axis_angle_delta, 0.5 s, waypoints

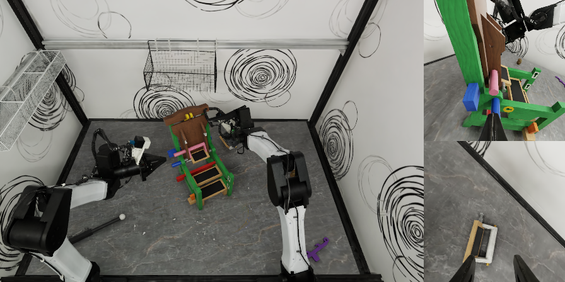R 579 -148 103, 68 22 -70, 60 -72 36, 42. L 385 116 174, 43 -89 -17, -86 -46 24, 3. Camera -125 -53 897, 64 -1 -77, -1 -100 1

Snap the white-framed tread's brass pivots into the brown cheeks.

right position: 0.1 2.0 -4.7; rotation: -0.27 0.96 -0.02 2.4; gripper: 4.2
left position: 0.0 0.0 -0.1; rotation: 0.13 0.23 0.96 0.5; gripper: 0.3
